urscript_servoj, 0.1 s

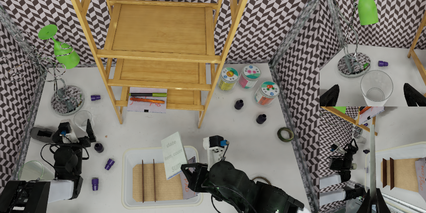R joints 57 51 59 -45 5 63, 168 -75 272, 50 61 -61, 5 -73 -68, 8. L joints -4 91 14 70 -11 -2, 375 316 125, 98 14 -14, 14 -99 2, 95. Camera 15 -3 941, 47 0 -88, -2 -100 -1
servoj([0.9975, 0.8960, 1.0309, -0.7841, 0.0932, 1.1054]) # right
rq_move(234) # right
servoj([-0.0631, 1.5827, 0.2388, 1.2230, -0.1976, -0.0352]) # left
rq_move(0) # left

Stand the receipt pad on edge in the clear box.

servoj([1.1600, 0.9831, 1.0650, -1.0052, 0.3010, 1.1685]) # right
rq_move(244) # right
